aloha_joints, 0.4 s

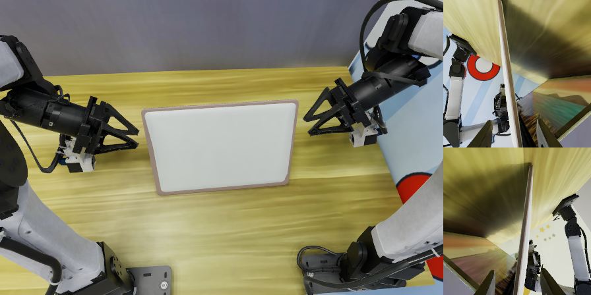R joints -12 110 80 -91 -44 83, 275 -170 137, -20 76 -62, -90 10 42, 41. L joints 21 109 74 -92 49 -74, 262 194 137, -9 -84 -53, 90 16 -41, 41. Camera 7 48 590, 44 -6 -90, -7 -100 3
[0.373, 1.907, 1.300, -1.603, 0.857, -1.297, 0.45, -0.214, 1.917, 1.401, -1.582, -0.765, 1.446, 0.45]

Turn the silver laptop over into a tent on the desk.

done
